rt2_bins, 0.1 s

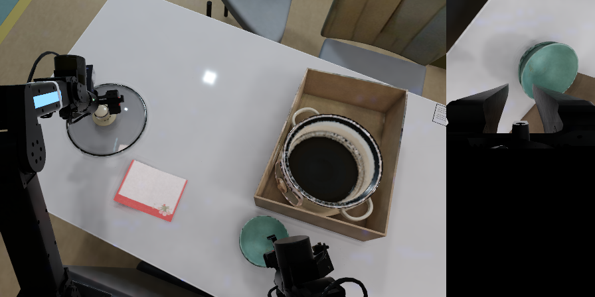R 189 -120 120, 17 14 -98, 77 60 22, 36. L 440 442 99, 31 15 -94, -42 91 0, 72. Camera 147 -7 919, 33 11 -94, 31 -95 0

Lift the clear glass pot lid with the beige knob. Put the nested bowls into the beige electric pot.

0 128 128 128 128 128 128 142 128 129 128 128 128 128 35
